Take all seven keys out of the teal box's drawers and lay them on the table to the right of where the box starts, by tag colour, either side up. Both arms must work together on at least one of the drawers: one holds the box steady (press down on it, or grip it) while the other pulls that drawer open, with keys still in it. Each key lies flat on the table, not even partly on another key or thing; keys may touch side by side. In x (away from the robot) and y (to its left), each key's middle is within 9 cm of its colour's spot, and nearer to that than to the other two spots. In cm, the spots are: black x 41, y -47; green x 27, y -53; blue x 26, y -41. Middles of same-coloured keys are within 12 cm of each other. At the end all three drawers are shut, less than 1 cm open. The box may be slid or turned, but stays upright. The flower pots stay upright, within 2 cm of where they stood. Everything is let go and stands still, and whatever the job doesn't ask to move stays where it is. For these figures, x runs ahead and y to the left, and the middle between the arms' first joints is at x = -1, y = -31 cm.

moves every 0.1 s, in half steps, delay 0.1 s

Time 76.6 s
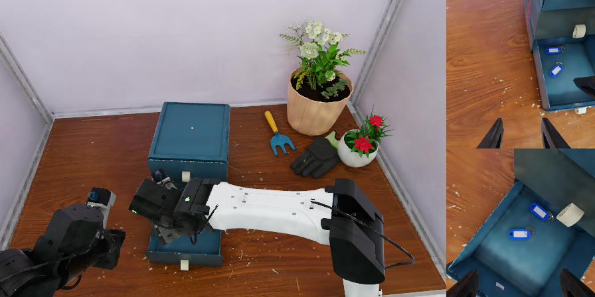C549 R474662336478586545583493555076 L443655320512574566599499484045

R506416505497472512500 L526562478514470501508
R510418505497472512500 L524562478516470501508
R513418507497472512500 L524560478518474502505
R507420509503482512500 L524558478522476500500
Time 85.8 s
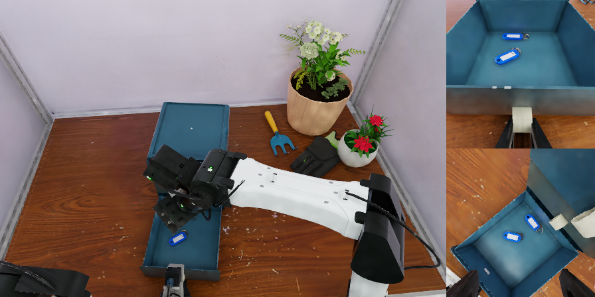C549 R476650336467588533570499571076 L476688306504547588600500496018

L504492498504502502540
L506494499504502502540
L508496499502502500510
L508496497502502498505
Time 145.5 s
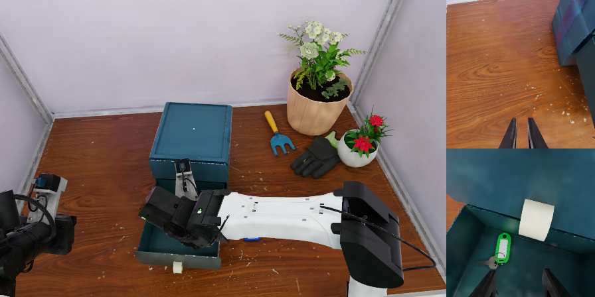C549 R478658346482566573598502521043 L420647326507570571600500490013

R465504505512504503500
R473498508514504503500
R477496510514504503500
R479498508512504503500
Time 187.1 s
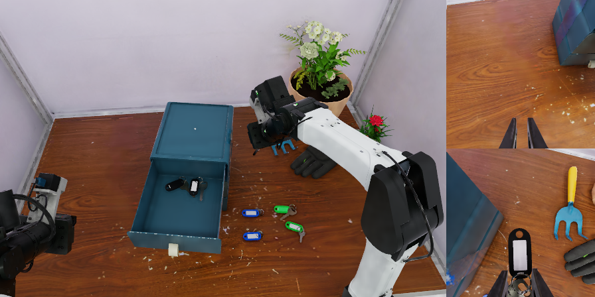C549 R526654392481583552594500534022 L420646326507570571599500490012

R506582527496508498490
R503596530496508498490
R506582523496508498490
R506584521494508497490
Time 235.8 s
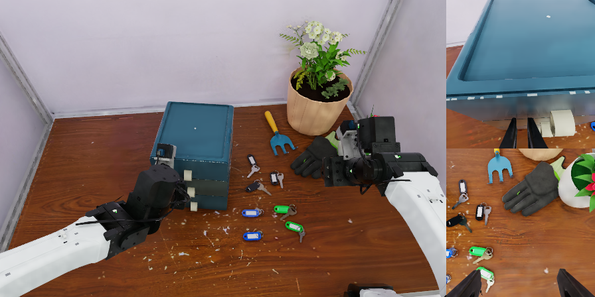C549 R573651362494582558600502508072 L470650358511548587599502487012

R500488500 L497466462512494497500
R502490500 L494468459512492497500
R502492500 L501478440508492499520
R502492500 L504496438502490502520
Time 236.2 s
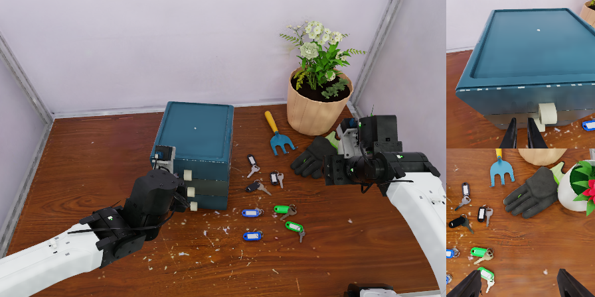C549 R572649362494580559600501509072 L472645354512543590599500487016

R502492502 L508506434497492506511
R502492502 L503506444497490506529
R502490502 L498502458500488504528
R502490502 L497496468502486504515
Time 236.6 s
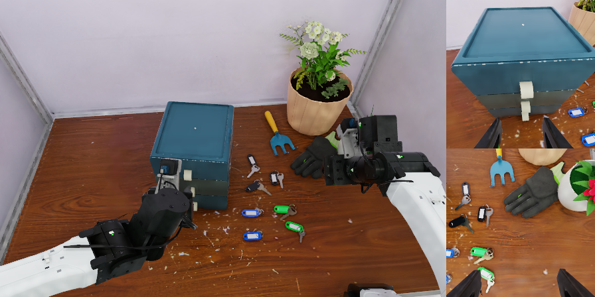C549 R572649362494580559600501509072 L476645344513543589599500485052

R502492502 L498490476504488502500
R502492500 L497486484504488502500
R502492500 L499486488504490500500
R502492500 L501488488502490502500
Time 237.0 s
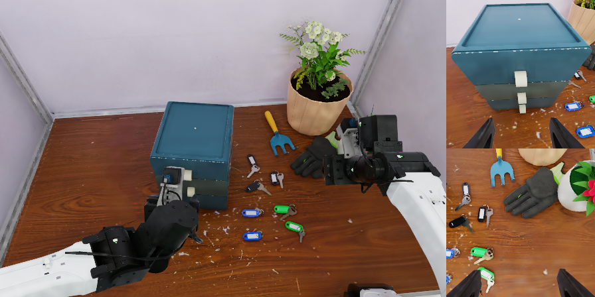C549 R572649362494580559600501509072 L478644340512543589599501487059

R502492500 L503490488502492502500
R502492500 L503490486502492504500
R502492502 L499492490504492504500
R502492502 L496494496504492504500
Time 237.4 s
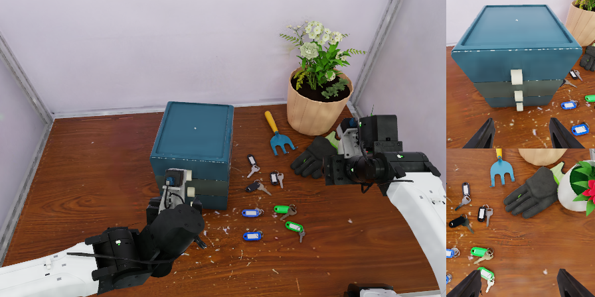C549 R572649362494580559600501509072 L480644338511543589599500487059

R502494502 L492494499504492504500
L492494501504494504500
L494494501504494504500
L494494501504494502500
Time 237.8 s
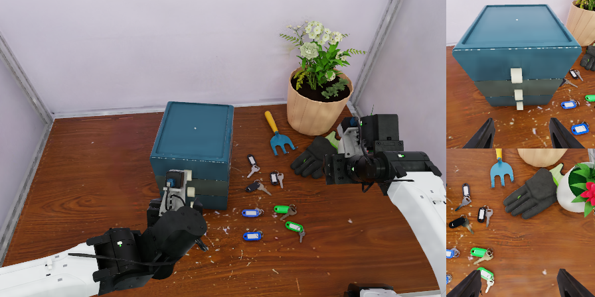C549 R573648362494580560600501509072 L480644337511543589599500488059

L496494500504494502500
L494494499504494502500
L494494501504494502500
L496494502504496504500
L496494500504496504500
L496494500504496504500
L496494502504496504500
L496494502504496504500
L496494502504496504500
L496494500502496504500
L496494500502496502500
L496494500502496502500
L496494500
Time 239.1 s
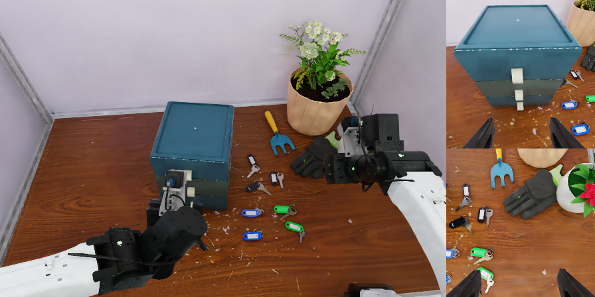C549 R573648362494580560600501509072 L479643337510543590599500489059

L496494500
L496494500
L496494500
L496494502
L498496500
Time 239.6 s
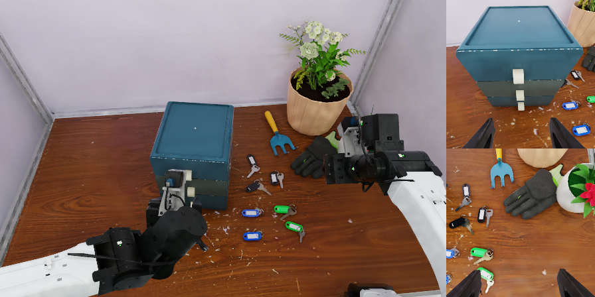C549 R573648362494580560600501509072 L479643337509543590599501489059

done
